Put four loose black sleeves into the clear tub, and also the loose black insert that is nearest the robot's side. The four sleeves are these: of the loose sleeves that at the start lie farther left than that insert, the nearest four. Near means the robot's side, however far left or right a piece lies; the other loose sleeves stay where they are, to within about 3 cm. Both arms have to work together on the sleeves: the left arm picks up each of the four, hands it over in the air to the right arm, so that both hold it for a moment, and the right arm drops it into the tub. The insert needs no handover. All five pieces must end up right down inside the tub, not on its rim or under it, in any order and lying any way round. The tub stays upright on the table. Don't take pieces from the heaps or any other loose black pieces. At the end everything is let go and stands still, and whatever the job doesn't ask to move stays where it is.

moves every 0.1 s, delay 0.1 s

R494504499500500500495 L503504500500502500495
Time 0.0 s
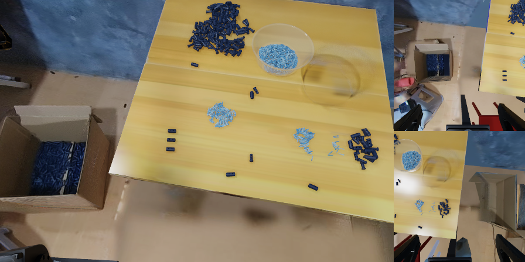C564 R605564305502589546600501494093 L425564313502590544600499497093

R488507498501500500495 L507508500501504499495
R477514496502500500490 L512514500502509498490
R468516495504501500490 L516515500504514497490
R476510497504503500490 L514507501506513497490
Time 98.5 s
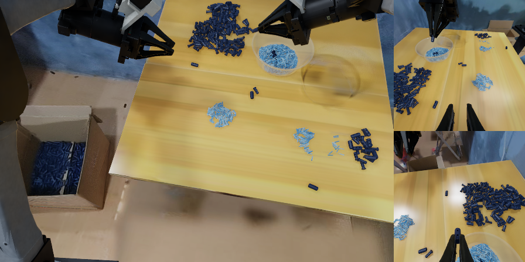C564 R534608366424560525533502594007 L485607350592539494494499400018

R539525506491507481500 L497499502
R529521501493505486500 L497499502
R524520499494504489500 L496499502
R520519497495503491500 L497499502
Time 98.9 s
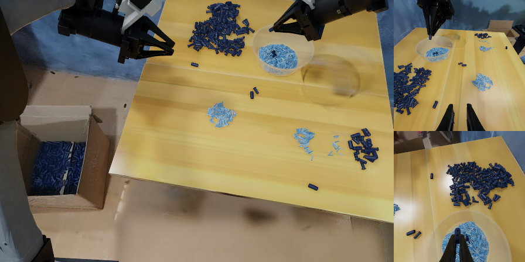C564 R543613369435572526540502592007 L485607350592539494494499400018

R519519500496503492500 L497499502
R518517502496503493500 L497499502
R517514502497502493500 L497498502
R513510500498501495500 L497498502
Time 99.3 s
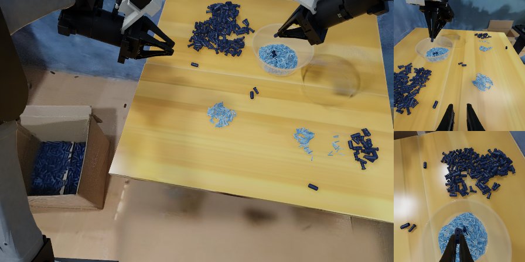C564 R546617370440575527542502591007 L485607350592539494494499400018

R511510498498500496500 L497499502
R509511498498500497500 L498499502
R509514498498500498500 L498499502
R509515498498500498500 L498499502
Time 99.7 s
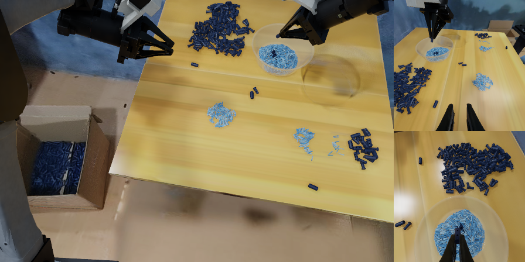C564 R547618370441576526542501591007 L485607350592539494494498400018

R509513498 L498498502
R508511497 L498498502
R507511496497500498500 L498499501
R506511495497500498500
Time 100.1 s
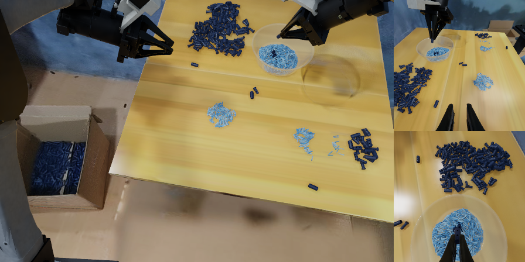C564 R547619371441576527542501591007 L484606350592539494494499400018

R506511495497500498500
R506510495497500498500
R506510495497500498500
R506510495497500498500
R506510495497500498500
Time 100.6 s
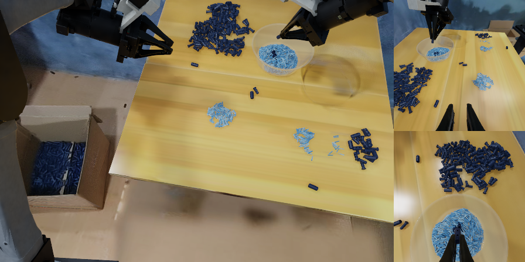C564 R547619371441576527542501591007 L484606351592539494494499400018

R506510495497500498500
R506509495
R505508495
R503506496
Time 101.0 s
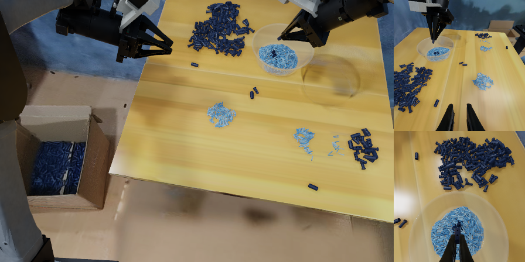C564 R549620370442577526543501590007 L484606351592539494494499400018

R501504497
R501503497
R501503497
R500502497
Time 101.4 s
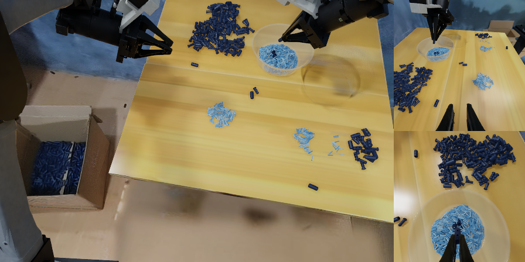C564 R549621370442577526543502590007 L484606351592539494494499400018

R501502498
R501502498
R501502498
R500502498
R501502498
R500501498
R500501498
R500501498
R500501498
R500501498
R500508498
R501515498
R500519499
R500517503
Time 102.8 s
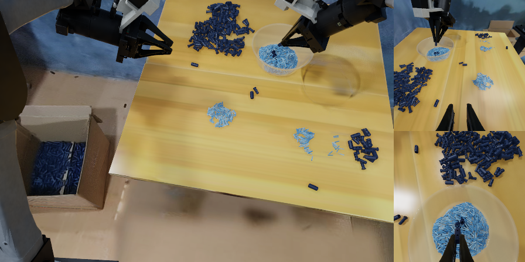C564 R549625368443578523542504590007 L484606351592539494494499400018

R500513505
R500509505503500501500
R499504505503500501514
R499500505503500501512
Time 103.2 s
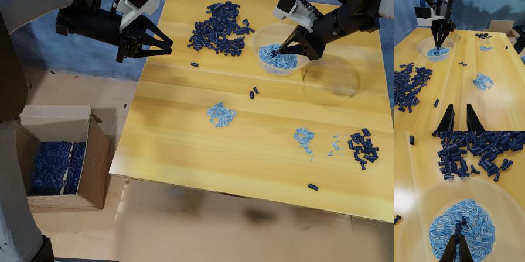C564 R549629368443579523543504590011 L484606351592539494494499400018

R499498505503500501508
R499498504
R500499503
R500499502
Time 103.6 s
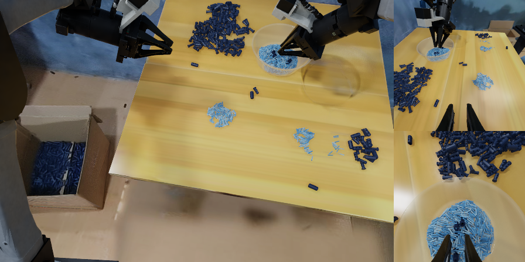C564 R549629369442578524543503590019 L484606351592539494494499400018

R499499502
R499498502
R499491503
R499485502
R500473501
R500460502
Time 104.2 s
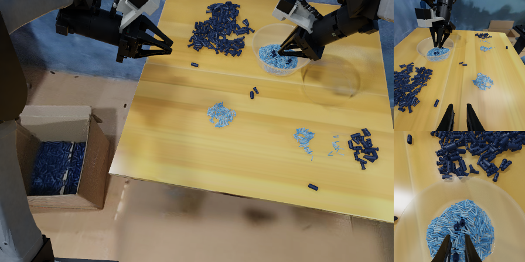C564 R549629368443578523543504590019 L484606351592539494494499400018

R501442497503500501500
R502430490504500501500
R504439480504500501500
R505450477505500501500
